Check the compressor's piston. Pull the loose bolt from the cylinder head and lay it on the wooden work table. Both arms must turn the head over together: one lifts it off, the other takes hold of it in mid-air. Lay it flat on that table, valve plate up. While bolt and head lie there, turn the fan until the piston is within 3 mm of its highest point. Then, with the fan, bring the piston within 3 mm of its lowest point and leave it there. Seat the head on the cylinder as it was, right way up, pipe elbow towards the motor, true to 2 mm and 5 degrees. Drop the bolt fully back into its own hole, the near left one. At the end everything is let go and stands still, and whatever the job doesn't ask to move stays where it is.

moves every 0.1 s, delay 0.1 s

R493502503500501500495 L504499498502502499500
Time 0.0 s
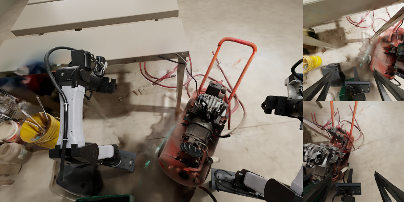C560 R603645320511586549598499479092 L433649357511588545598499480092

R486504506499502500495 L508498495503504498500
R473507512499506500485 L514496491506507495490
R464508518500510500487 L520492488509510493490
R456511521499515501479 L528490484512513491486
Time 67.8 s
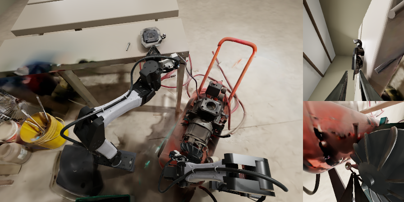C560 R533724285531577556534436569000 L490629397502493600505600507024

R492501487500501503500 L503501519499503501500
R492502487499501504500 L503501517499503501500
R496502490499502503500 L503502511499503501500
R498502493 L502503506
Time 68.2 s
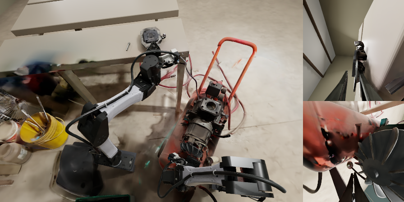C560 R531724282530577556535437569000 L491628402503493600505600507024

R499502495 L501503504
R500502496 L501504504
R500501496 L500504504
R500501496 L500504504
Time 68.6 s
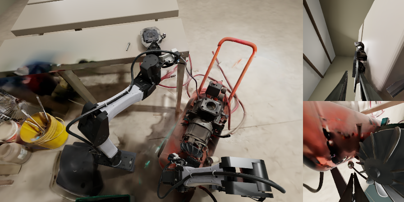C560 R531724282530578555536437569000 L491628403504492600505600507024

R500501497 L500504504
R500501498 L500504503
L499504502
L499504501
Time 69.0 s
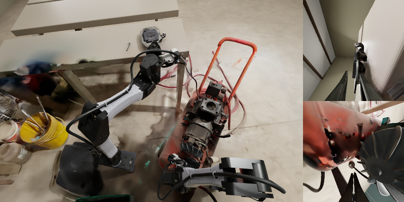C560 R530724281529578555537437569000 L492628403506493600505600507024

L499503501
L499503501
L499503501
L499503501
L499503501
L499503501
L499503501
L499502500
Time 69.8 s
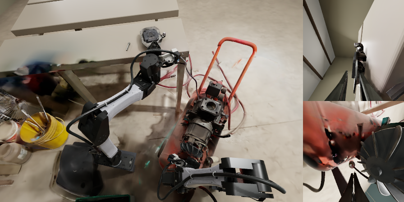C560 R530724281529578555537437569000 L492628403506493600505600507024

hold
hold
hold
L499500499500500500476
L500500499500500500476
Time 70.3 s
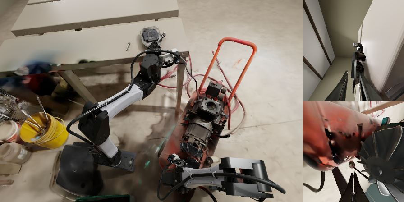C560 R530724281529578555537437569000 L492629404505494600504600506015

L500498499501500500494
L500495497
L501495498
L501496498
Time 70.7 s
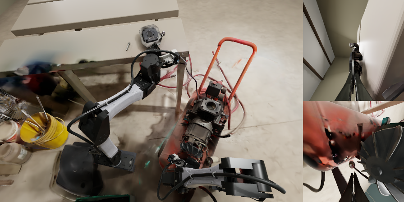C560 R530724281529578555537437569000 L491630404505495600503600505004

R500493499 L501488498
R500486498 L501481498
R498474497 L500470498
R491463497500500504500 L500460498
R484455497500501508500 L500449497504500497497
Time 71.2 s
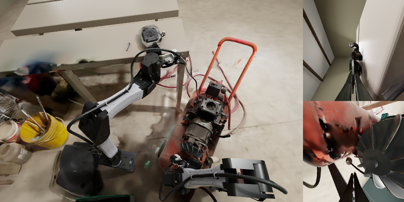C560 R534720280534576555531435569000 L492630405505498600500600502004

R484453496500501508500 L499439495506500495497
R486453496500500508500 L498432487508500494497
R486454496501500507500 L497425478510501493497
R486456498501497507500 L497429463511501493497
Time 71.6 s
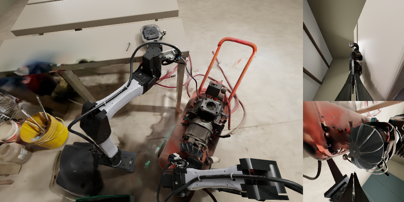C560 R531704279533576556531435570000 L492627406504504600497600496004

R484458500502493507500 L497434449510500492497
R484462505504486505500 L503437435506503491497
R482464509505480503500 L504441428501505489497
R481465514508473500500 L506449427496506486497
